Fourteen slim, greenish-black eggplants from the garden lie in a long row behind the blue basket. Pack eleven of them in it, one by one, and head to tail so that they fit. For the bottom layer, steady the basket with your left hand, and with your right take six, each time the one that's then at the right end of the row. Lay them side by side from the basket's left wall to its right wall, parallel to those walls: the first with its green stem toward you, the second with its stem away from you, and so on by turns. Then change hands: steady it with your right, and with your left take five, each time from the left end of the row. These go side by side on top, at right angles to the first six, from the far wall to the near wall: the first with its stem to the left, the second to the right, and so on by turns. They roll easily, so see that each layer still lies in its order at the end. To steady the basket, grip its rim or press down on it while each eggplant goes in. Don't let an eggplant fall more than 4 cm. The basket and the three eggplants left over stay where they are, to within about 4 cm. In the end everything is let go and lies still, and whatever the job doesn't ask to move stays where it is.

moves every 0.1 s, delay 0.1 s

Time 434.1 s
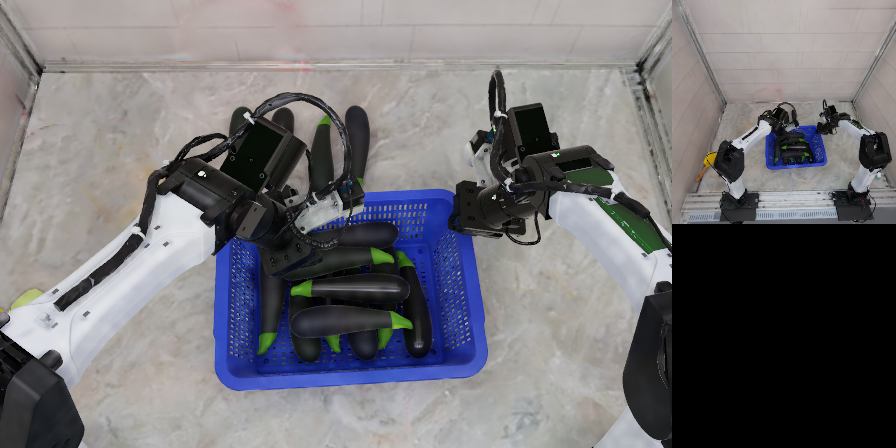C564 R544697346463591519407463495013 L489682337537590522455497589052

L460498569497459500505
L459496570498458499500
L459496571499457499505
L459498571499457499500
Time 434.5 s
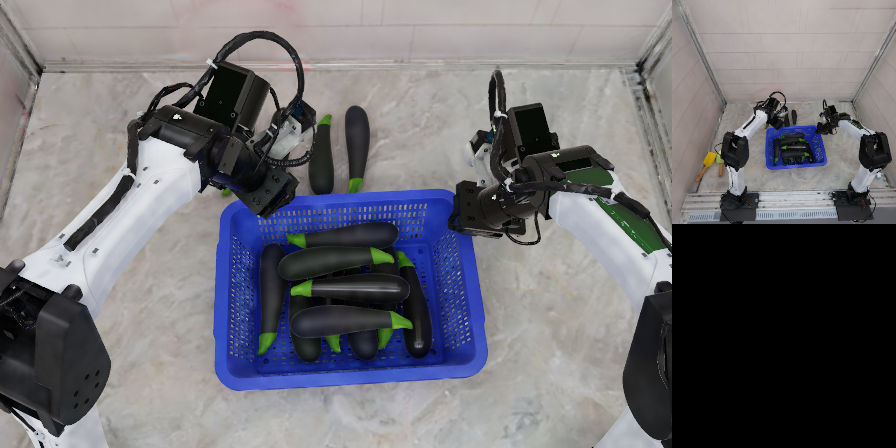C564 R544697346463591519407463495013 L476683361526591533424499565058

L459506570499457499500
L458513567498457500500
L462525558498461500500
L465534550498465500500
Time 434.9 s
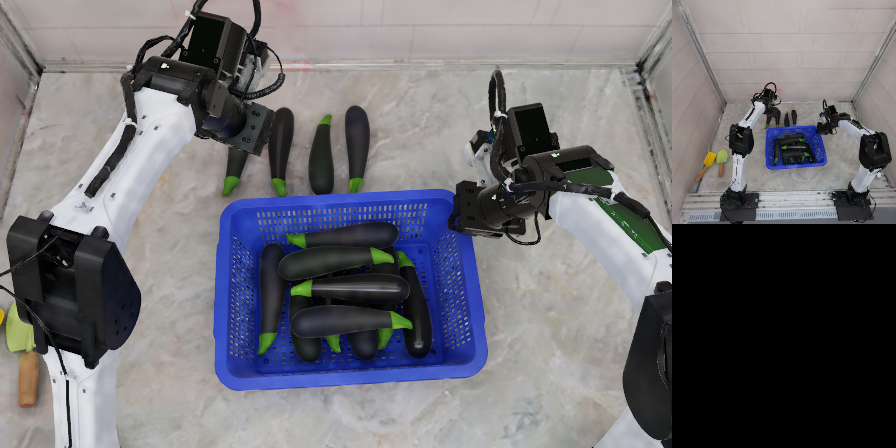C564 R544697346463591519407463495013 L464688385512590542404499530059

L475535528498475500505
L485530515498483500505
L493513505500490500500
L498502505502494500500
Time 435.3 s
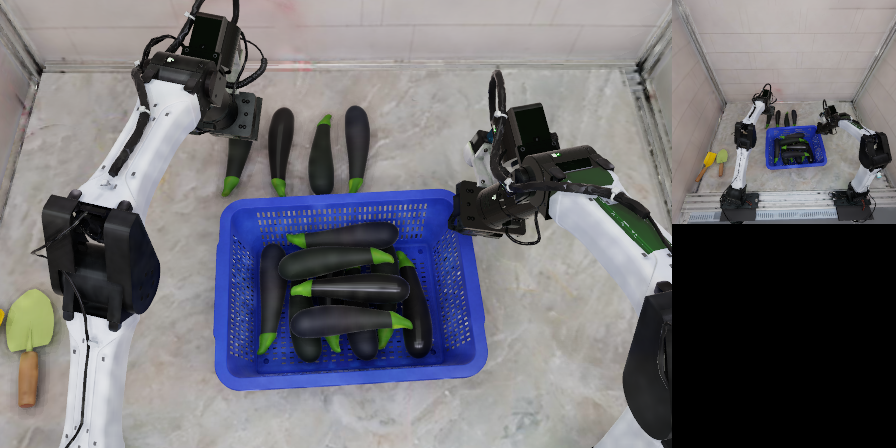C564 R544697346463591519407463495013 L458699392504592540401500511064

L499500504502496500500
L499500502501496501500
L499500501501497501500
L499500501500497501500
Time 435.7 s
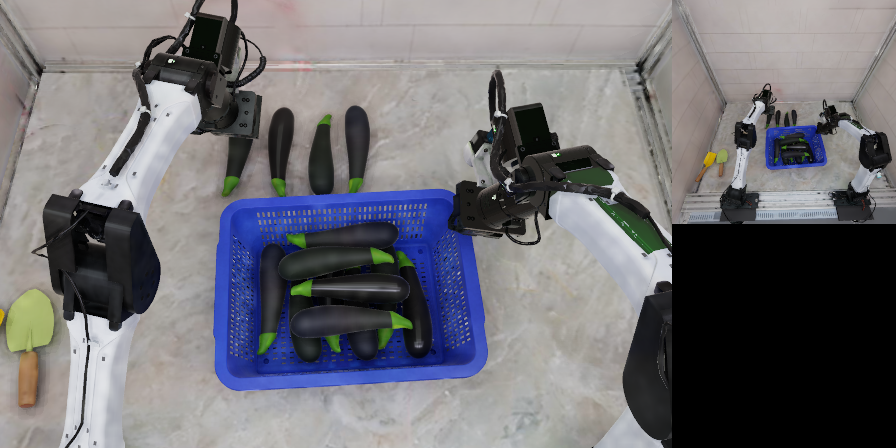C564 R544697346463591519407463495013 L458699392504591541400500509064

hold
hold
hold
hold
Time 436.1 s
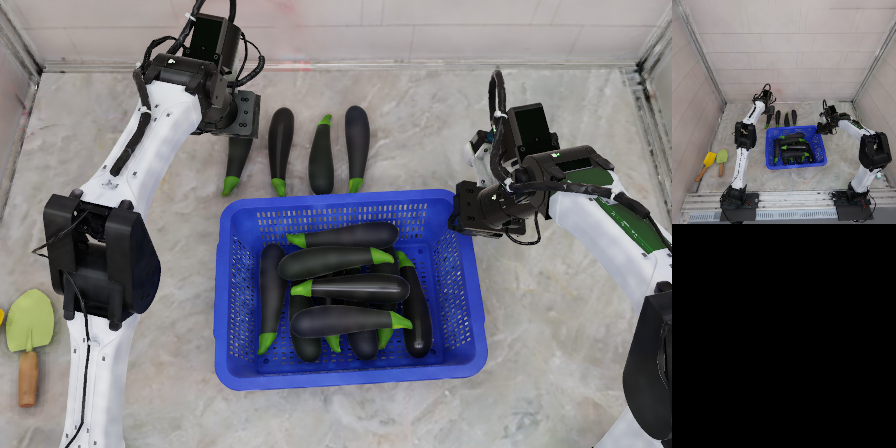C564 R544697346463591519407463495013 L457699393502591541400500507064

hold
hold
hold
hold
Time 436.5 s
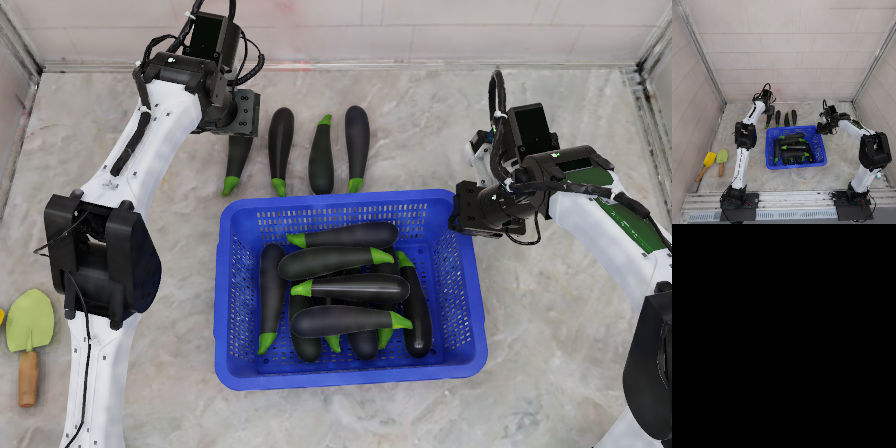C564 R544697346463591519407463495013 L457699393502591541400499506064

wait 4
L500510503
L501519505
L501536507
L501552507
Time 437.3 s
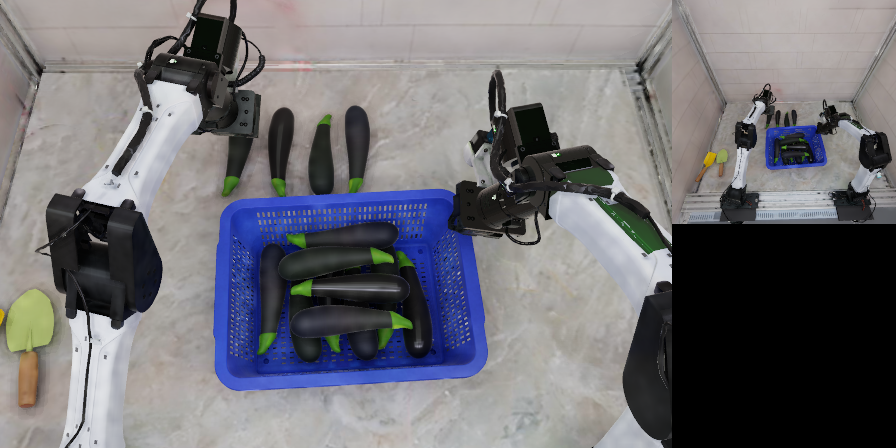C564 R544697346463591519407463495013 L458702394502591541400500506064

L501551504
L502541504
L502520505
L502504507504501499500
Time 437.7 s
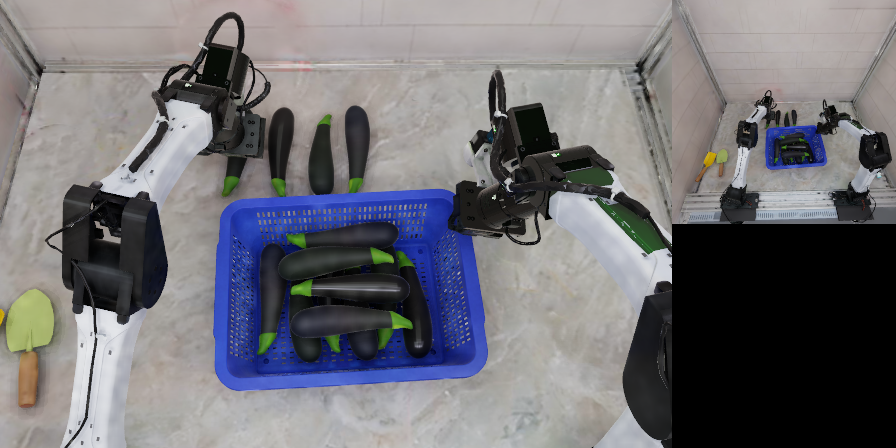C564 R544697346463591519407463495013 L458717393502593538400499506064

L501499506503501499495
L501501503502501500495
L501501501501501500490
L501501501501501500490
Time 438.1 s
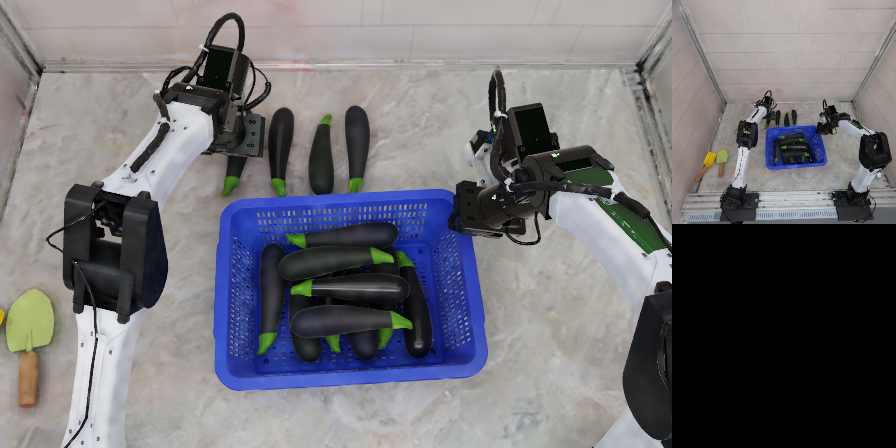C564 R544697346463591519407463495013 L458716395502592540400500506057

L500502500500501500490
L500502499500501500490
L500502498499501500490
L500502498499501500490
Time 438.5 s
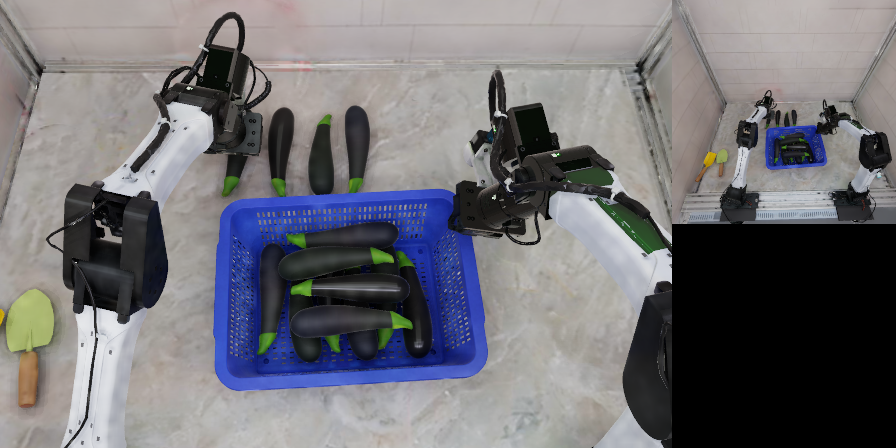C564 R544697346463591519407463495013 L458716395502591541400500507042

L500500498499501500490
L500500498499500500490
L500500498500500500490
L500500499500500500495
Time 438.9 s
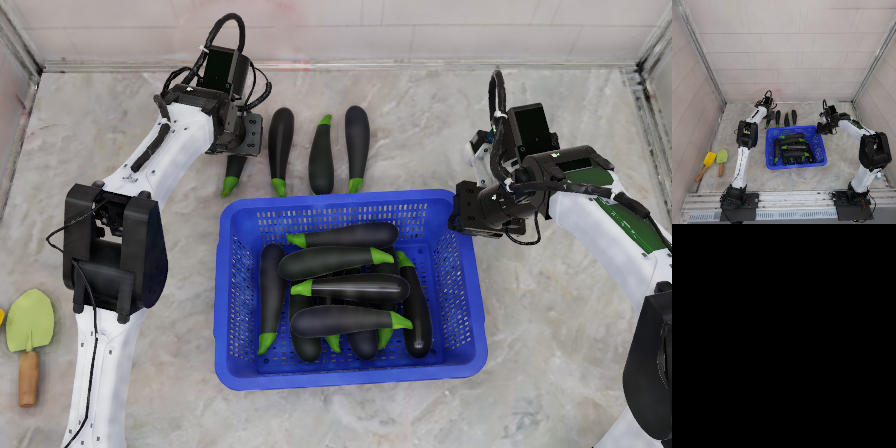C564 R544697346463591519407463495013 L458716395502591541400499507039

L500500499500500500495
L500491498499500500495
L499483498499500500505
L499461498500500500500
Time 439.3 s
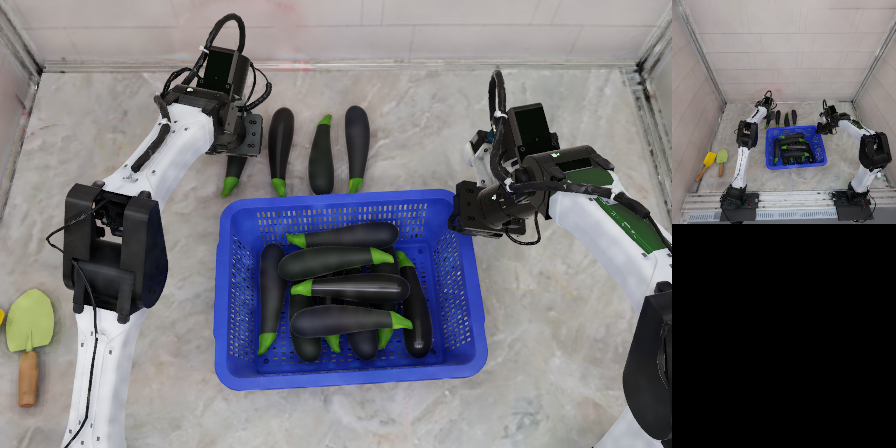C564 R544697346463591519407463495013 L458717395502591541400499507039

L500440499
L501416501509500499500
L501403501514500499500
L511414475506509500500
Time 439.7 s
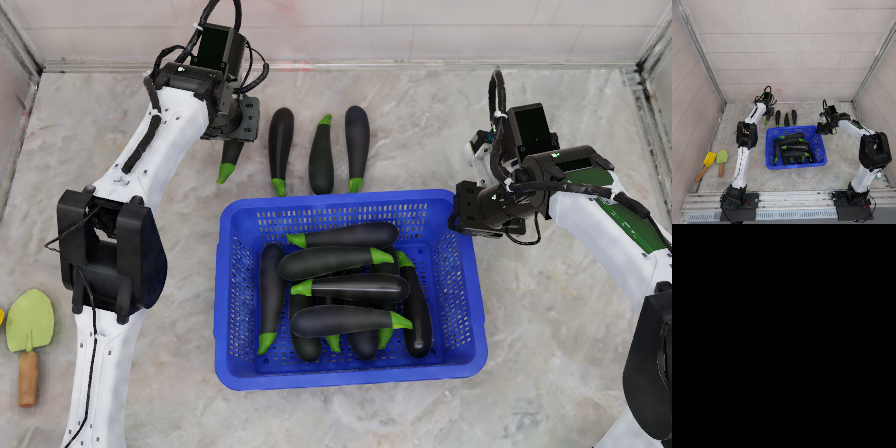C564 R544697346463591519407463495013 L458701395503591542400499507039

L522421457500518500500
L536439438497527501500
L546454427496533501500
L548469420498537501500
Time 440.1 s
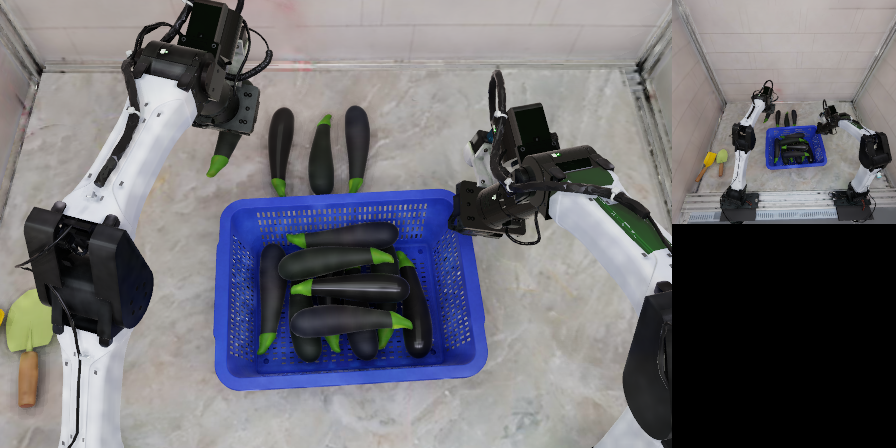C564 R544697346463591519407463495013 L465685379509592538404498527039

L548474424501537499500
L547477429504537497500
L548476435507537495500
L549478436508537495500
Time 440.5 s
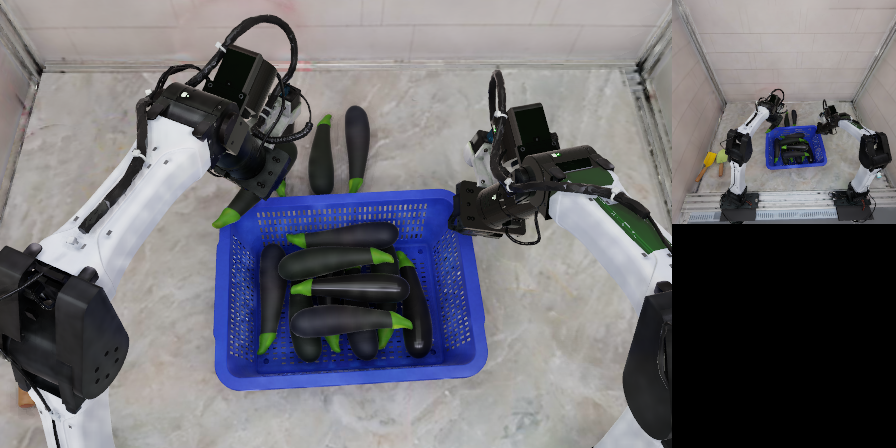C564 R544697346463591519407463495013 L479683353520594526421500561039

L550480435507537494500
L550482434506537494500
L549485433506536494500
L548490432505536494500
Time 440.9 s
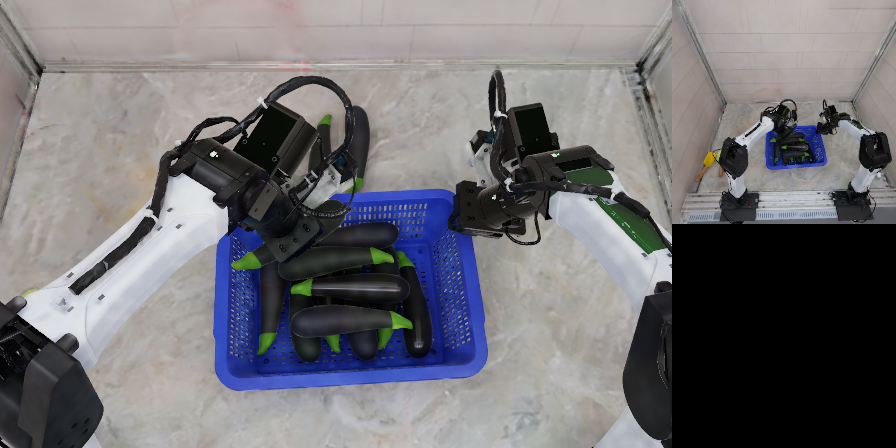C564 R544697346463591519407463495013 L494682330530594517449500586039

L547493431504535494500
L544502437504533494500
L541509442503530493500
L529514463503520493500
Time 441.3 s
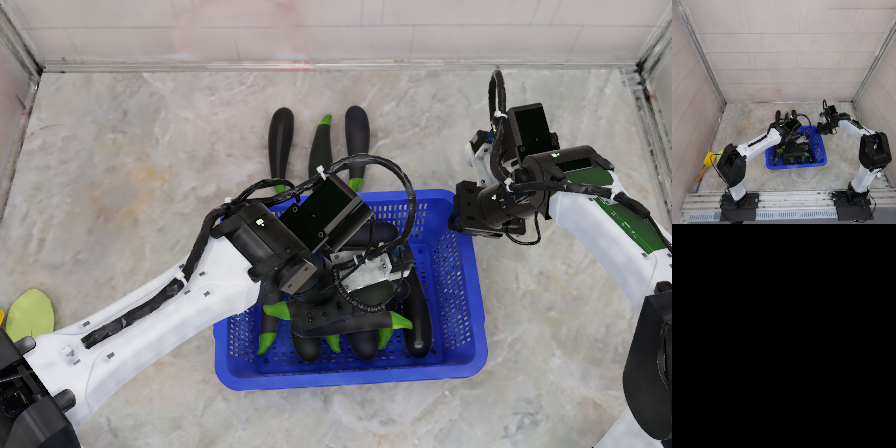C564 R544697346463591519407463495013 L506687307534594505483501599039

L520513482503512493500
L514502498504505492500
L512493505504502492500
L511488504503501493500
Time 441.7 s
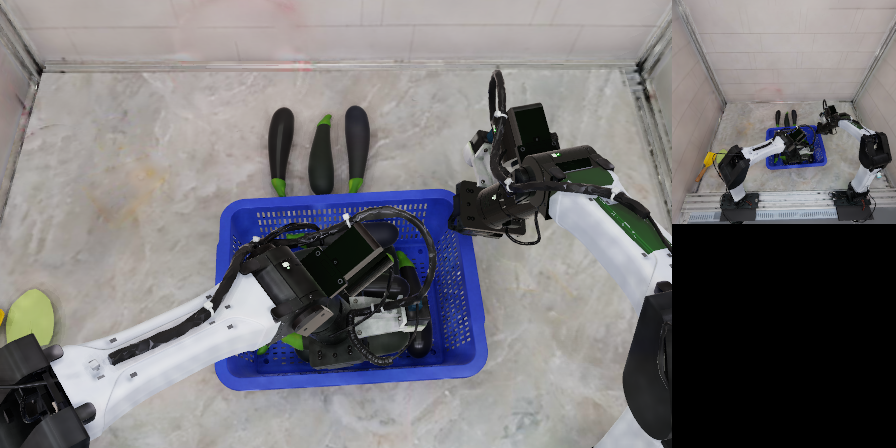C564 R544697346463591519407463495013 L509694301535594502493501600039

L509488503502501494500
L507489502502501495500
L507489501501501495500
L506490501501501496500
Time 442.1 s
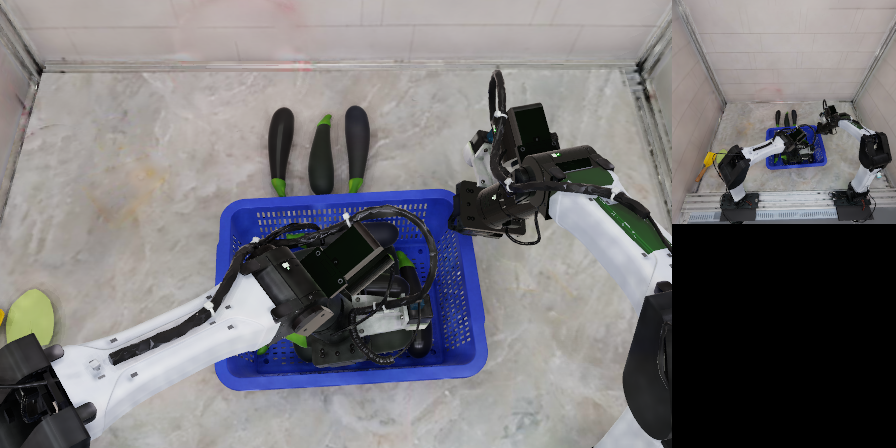C564 R544697346463591519407463495013 L511693302537593503493500600039

L504490501501500496500
L503491501501500497500
L503492501
L502495501
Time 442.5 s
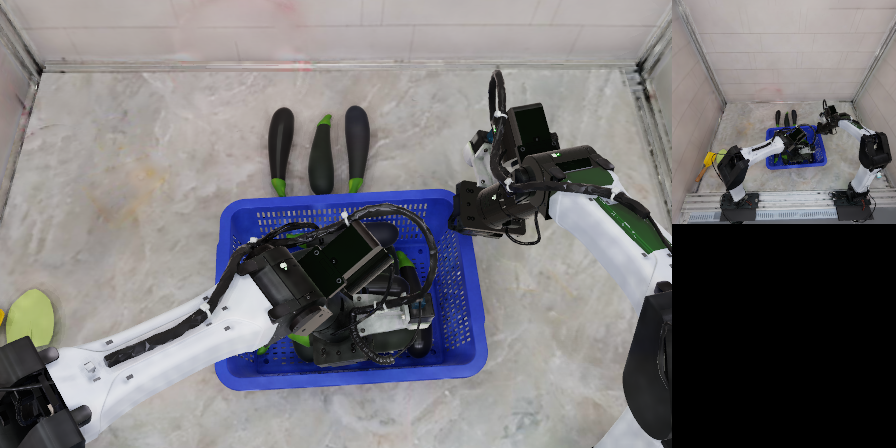C564 R544697346463591519407463495013 L511691301540592503494499600039

L501498501
L501499501
hold
hold
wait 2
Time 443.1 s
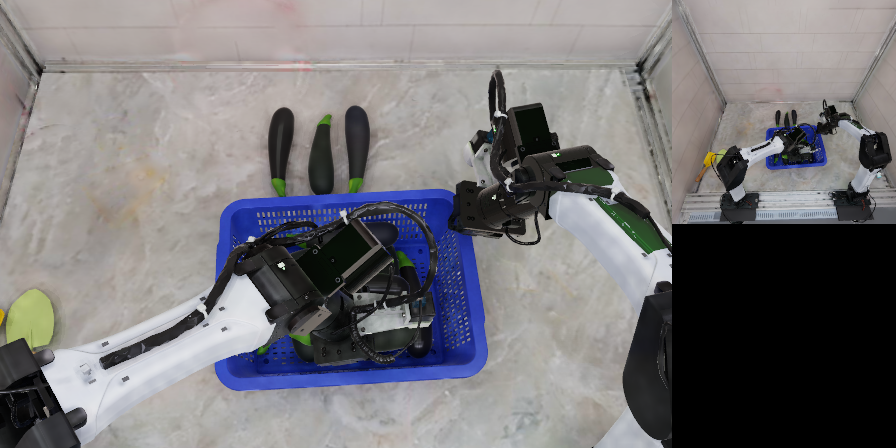C564 R544697346463591519407463495013 L512691302540591503494499600039

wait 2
L500509500
L500517499
L500529498
L497542495
L497542495
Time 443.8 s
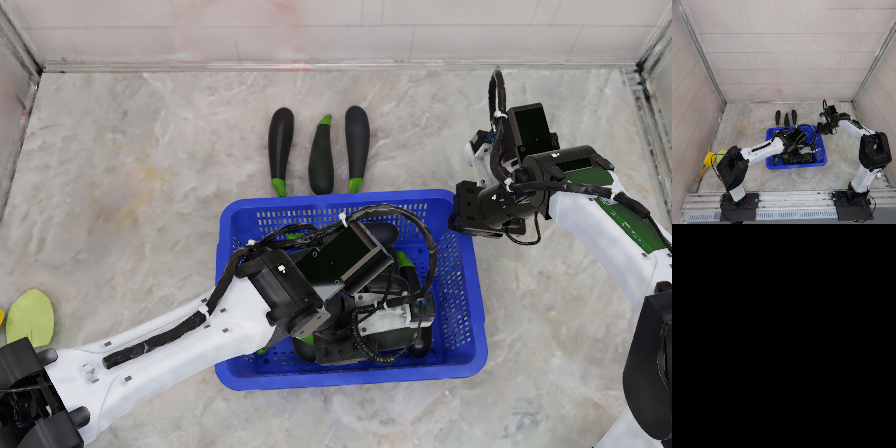C564 R544697346463591519407463495013 L512694302542591504494498600039

L499537496
L501527498
L500520498
L498517497
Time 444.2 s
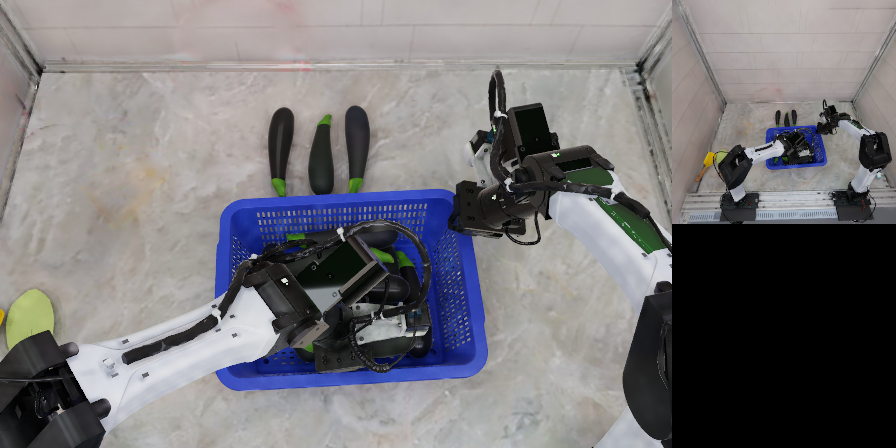C564 R544697346463591519407463495013 L513699302543590505494497600039

L496517496498499503500
L495518495498499504500
L494518494497499504500
L494515495498500504514
